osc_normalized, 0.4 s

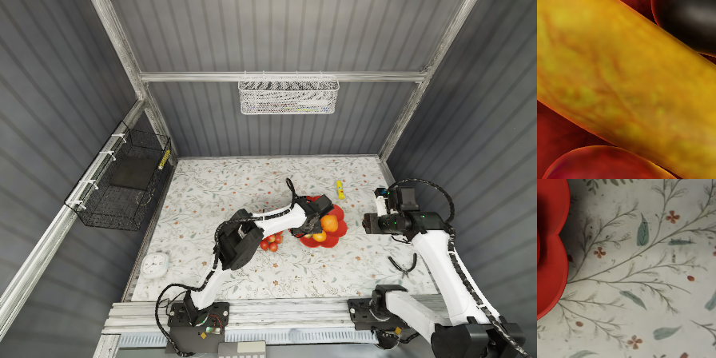R 239 -308 175, 47 0 -88, -1 -100 0, 65. L 291 -89 46, 28 -13 -95, 0 -99 13, 67. Camera -126 70 876, 64 -1 -77, -2 -100 0

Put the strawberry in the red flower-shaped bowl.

[0.000, 0.000, 0.000, 0.000, 0.000, 0.000, -0.36, 0.000, 0.001, 0.190, 0.001, -0.002, -0.005, -0.40]
